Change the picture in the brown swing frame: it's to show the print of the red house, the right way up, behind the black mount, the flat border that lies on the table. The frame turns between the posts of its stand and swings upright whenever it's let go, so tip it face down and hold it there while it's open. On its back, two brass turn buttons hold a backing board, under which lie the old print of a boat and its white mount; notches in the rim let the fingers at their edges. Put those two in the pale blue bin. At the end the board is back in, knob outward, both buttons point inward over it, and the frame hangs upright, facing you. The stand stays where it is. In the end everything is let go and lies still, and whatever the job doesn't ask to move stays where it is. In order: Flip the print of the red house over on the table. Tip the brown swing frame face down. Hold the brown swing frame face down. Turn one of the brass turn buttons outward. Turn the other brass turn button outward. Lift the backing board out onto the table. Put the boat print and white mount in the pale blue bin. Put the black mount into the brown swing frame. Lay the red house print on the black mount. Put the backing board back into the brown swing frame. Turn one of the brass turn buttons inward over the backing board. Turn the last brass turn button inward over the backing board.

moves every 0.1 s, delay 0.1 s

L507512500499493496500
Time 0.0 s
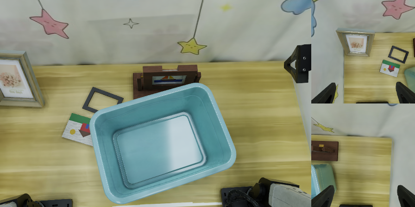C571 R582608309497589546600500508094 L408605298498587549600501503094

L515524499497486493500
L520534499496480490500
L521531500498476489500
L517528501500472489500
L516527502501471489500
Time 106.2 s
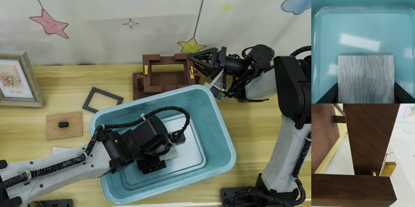C571 R528656339402499519500400494020 L507679275545588514528500404080

L500498500500500500508
hold
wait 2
L499484500
L499469500
L500460500
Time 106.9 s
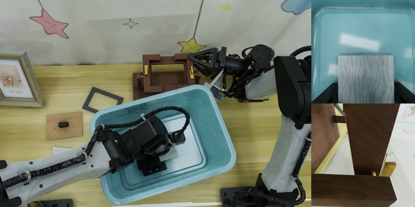C571 R528656339402499519500400494020 L506678274544589513528500404089

L502449502
L500449500
L496457498
L493458498498503504500
R500501500500500500490 L490457497498506506500
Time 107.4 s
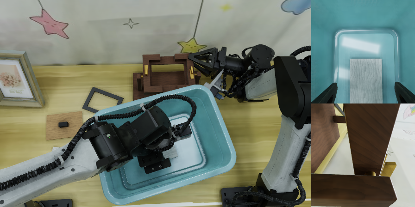C571 R528656339402499519500400494020 L509659276547587515528501404089

R500500500 L489453498499509506500
L489464496499508505500
R500500500501500500490 L483466498499509505500
L478466501498511506500
R500500500502500499490 L477458504498512506500
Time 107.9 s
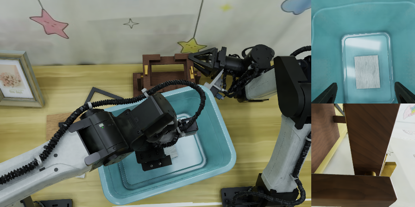C571 R528656339402499519500400494020 L507646277543589513520504402089

R500499500 L482463502498511504500
L477470502497512505500
R500499500503500499490 L470476503495512507500
R500498499504500499490 L466472509496512506500
R500498499504500499490 L474479506495510505500
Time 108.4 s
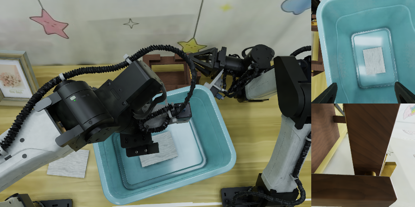C571 R528656339402499519500400494020 L499630284542590513512508401089

R500498500504500499490 L472489505494510506500
R500498500505500499490 L469495507493510506500
R500498499505500499490 L464493514493509505500
R500498499505500499490 L472493510494508503500
R500498500505500499490 L473497509494509502500
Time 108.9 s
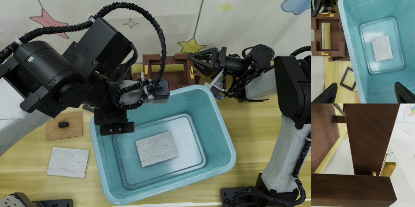C571 R528656339402499519500400493020 L487624292539592511507509401089

R500498500505500499490 L471503510493509502500
R500498500504500499490 L467505515493509501500
R500498500504500499490 L473504512493507500500
R500498500504500499490 L477509510494509499500
R500498499504500499490 L477513510494510498500
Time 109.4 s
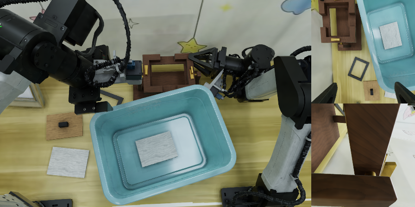C571 R528656339402499519500400493020 L476625300536593508502508400089

R500498500504500499490 L473518515494510497500
R500498500504500499490 L478517511494508497500
R500498499504500499490 L483524507494510496500
R500498500504500499490 L486530506494512495500
R500498500504500499490 L484538510494513495500
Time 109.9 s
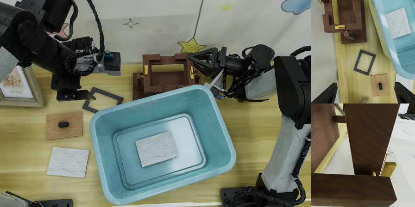C571 R528656339402499519500400493020 L466631307537593504494507400089

R500498500504500499490 L487531511495510495500
R500498499504500499490 L492534509497511494500
R500498500504500499490 L497537507498513492500
R500498500504500499490 L496544507498514491500
R500498500504500499490 L498537507498512492500
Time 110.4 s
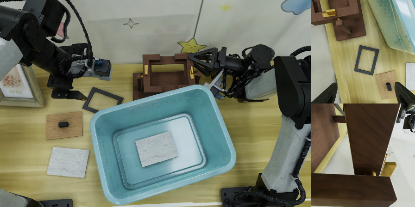C571 R528656339402499519500400493020 L460644312539592499483506402089

R500498500504500499490 L502537504499512492500
R500498499504500499490 L506538502499513492500
R500498500504500499490 L506545499498513492500
R500498500504500499490 L505539499497510493500
R500498500504500499490 L506534498498507493500
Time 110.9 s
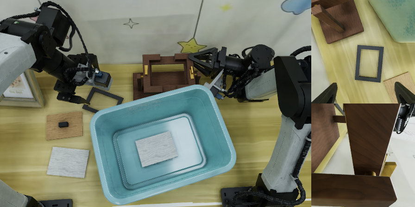C571 R528656339402499519500400493020 L459660313542591493470507405089

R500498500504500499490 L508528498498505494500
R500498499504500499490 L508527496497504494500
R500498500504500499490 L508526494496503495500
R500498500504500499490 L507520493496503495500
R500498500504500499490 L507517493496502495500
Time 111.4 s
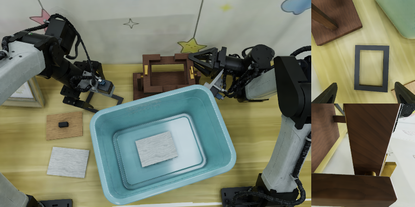C571 R528656339402499519500400493020 L460668314543590494467510406089

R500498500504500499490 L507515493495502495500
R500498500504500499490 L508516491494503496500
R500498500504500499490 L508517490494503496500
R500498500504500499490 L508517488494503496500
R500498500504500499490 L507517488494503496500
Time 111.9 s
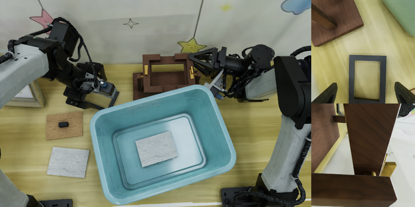C571 R528656339402499519500400493020 L461671315543590495466511407089

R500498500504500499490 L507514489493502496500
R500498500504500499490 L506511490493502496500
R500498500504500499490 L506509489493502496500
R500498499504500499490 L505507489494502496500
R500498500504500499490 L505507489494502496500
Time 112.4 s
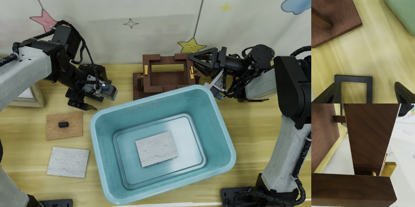C571 R528656339402499519500400493020 L461673315543590495466511407089

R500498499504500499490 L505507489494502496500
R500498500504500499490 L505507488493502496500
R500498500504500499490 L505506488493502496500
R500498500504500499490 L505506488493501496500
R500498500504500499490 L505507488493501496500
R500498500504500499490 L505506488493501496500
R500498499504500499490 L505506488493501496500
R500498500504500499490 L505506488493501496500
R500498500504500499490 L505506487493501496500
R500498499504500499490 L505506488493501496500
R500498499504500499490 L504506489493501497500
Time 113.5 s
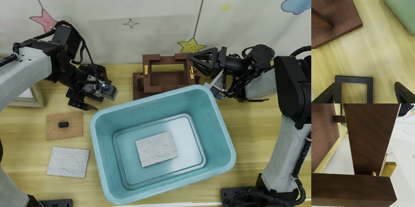C571 R528656339402499519500400493020 L462673314544589494466511407089

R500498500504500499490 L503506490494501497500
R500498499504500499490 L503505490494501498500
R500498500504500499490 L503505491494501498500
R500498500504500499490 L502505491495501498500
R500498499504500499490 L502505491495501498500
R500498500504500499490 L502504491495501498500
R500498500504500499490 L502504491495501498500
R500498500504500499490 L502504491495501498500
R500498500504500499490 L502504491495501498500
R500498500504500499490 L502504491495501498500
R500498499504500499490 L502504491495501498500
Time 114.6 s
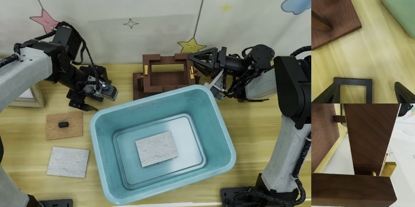C571 R528656339402499519500400493020 L462674314545589493466511407089

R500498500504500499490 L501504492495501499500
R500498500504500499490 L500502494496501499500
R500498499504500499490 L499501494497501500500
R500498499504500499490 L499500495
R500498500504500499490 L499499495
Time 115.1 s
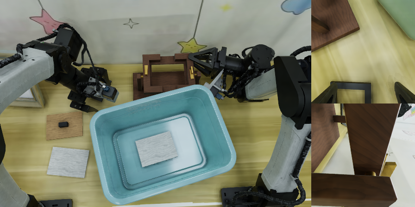C571 R528656339402499519500400492020 L463675313546588491465510407089

R500498500504500499490 L499499495
R500497500505500499490 L492499499500499507460
R500495499506500499490 L486499503502499513460
R500495499506500499490 L485499504502499513470
R500496499506500499490 L483497506503498515489
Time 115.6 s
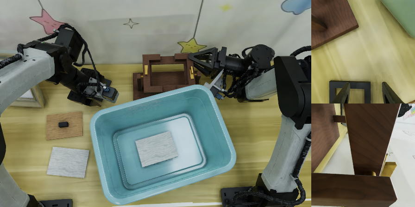C571 R528656339402499519500400492020 L462676313542591492463508407044

R500496499505500499490 L482494509505497515495
R500496499505500499490 L482493511505497515500
R500496499505500499490 L484491512505497513500
R500496499505500499490 L485490512505497512500
R500496500505500499490 L485491511505497512500
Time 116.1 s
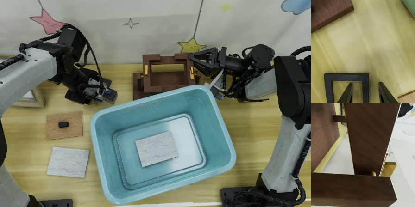C571 R528656339402499519500400492020 L458677315530595495463507407039

R500496499505500499490 L485493510504497513500
R500496499505500499490 L485493510504497513500
R500496499505500499490 L488492509504497510500
R500496499505500499490 L490493507503497508500
R500496499505500499490 L492493506502497506500
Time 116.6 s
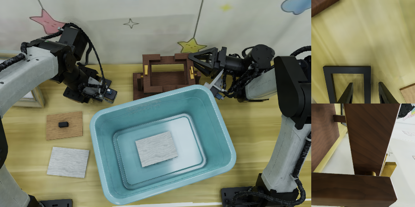C571 R528656339402499519500400492020 L455678316521598498462506408039

R500496499505500499490 L493492505502497505500
R500496499505500499490 L494492505502498504500
R500496499505500499490 L494492505502498504500
R500496499504500499490 L494492505502498504500
R500496499504500499490 L494492505502498504500
R500496499504500499490 L495492505502498504500
R500496500504500499490 L495492505502498504500
R500496499504500499490 L496492505501498503500
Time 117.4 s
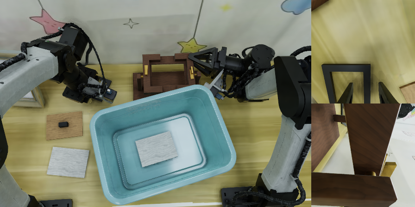C571 R528656339402499519500400491020 L454678316520598498463506407039

R500496499504500499490 L496492505501498503500
R500496499504500499490 L496492504501498503500
R500496500504500499490 L496494503501498503500
R500496499504500499490 L497494503501498502500
R500496500504500500490 L497494503
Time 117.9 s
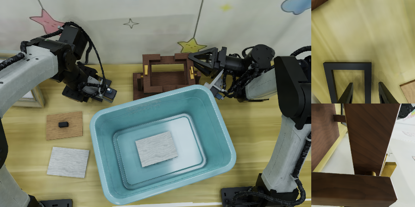C571 R528656339402499519500400490020 L454677317519598498463506407039

R500496499504500500490 L497494503
R500497500503500499490 L497494503
R500497499503500499490 L497494503
R500497499503500499490 L497494503
R500497499504500500490 L497494503
R500496500504500500490 L498495503
R500497500503500499490 L498496502
R500497500 L499497501
R500497500503500500490 L499497501
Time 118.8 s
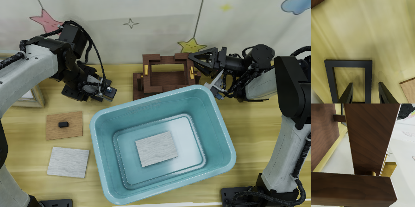C571 R528656339402499519500400490020 L453677317517598499464505407039

R500497499503500500490 L500497501
R500497499503500499490 L499499501
R500497500 L499501501500500500500
R500497499 L499503500499500501500
R500497499503500500490 L499506499498500501500
R500497499503500500490 L498507499
R500497500503500500490 L498511497497500501500
R500497500 L498513496496500501500
R500497500 L498514496495500501500
R500497499 L498516496495500501500
R500497500 L498515496495500501500
R500497500 L499513496496500501500
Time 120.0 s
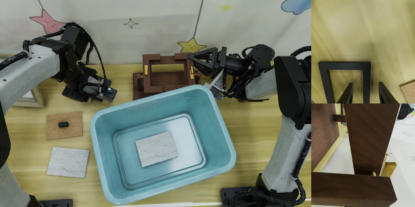C571 R528656339402499519500400490020 L453679316516599496464502407039

R500497499 L499513496496500501500
R500497500 L499514496496500501500
R500497500 L498514496496500501500
R500497499 L498515495495500501500
R500497499 L498517494495500501500
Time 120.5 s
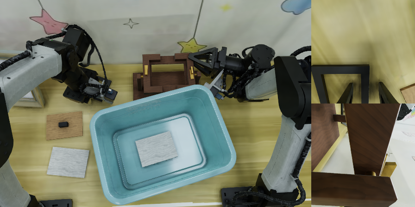C571 R528656339402499519500400490020 L453681316516599494464500407039

R500497500 L500500500500500500500
R500497500
R500497499
R500497500
R500497500 L500501500500500500466
R500497499 L500501500500500500466
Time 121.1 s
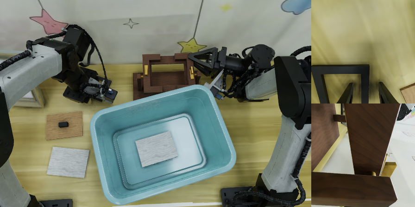C571 R528656339402499519500400490020 L453681316516599494464500407021

R500497500 L500501500500500500485
R500497500
R500497500
R500497499
R500497499 L501493499
R500497500 L501486499500499500490
R500497499 L512486494500492500490
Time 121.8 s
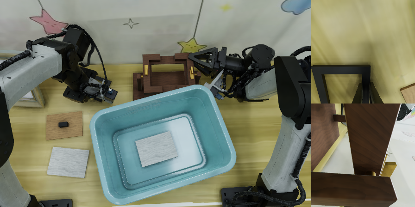C571 R528656339402499519500400490020 L453681316516599493465499406011

R500497500 L522486489500486500490
R500497500 L531488484501481500490
R500497500 L533490480501478499490
R500497500 L529497483501476499490
R500497500 L526501489503476499490
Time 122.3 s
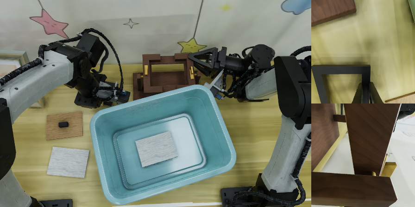C571 R528656339402499519500400490020 L463678308515599493482496402011

R500497500 L517506498504482499490
R500497499 L509508503505488498490
R500497499 L504504508505493498490
R500497500 L502503507504496498490
R500497500 L501502505503498499529
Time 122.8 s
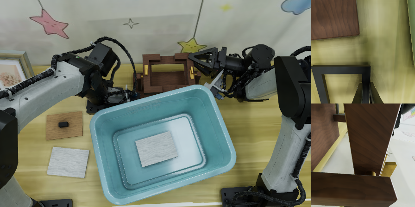C571 R528656339402499519500400490020 L468680307516599496496497400011

R500497499 L501502504503499499529
R500497500 L501502503503500499521
R500497500 L501502503503500499500
R500497499 L501502503503500499500
R500497500 L500502503503500499500
R500497500 L500489503503499499500
R500497499 L500476503
R500497499 L499469508504500493540
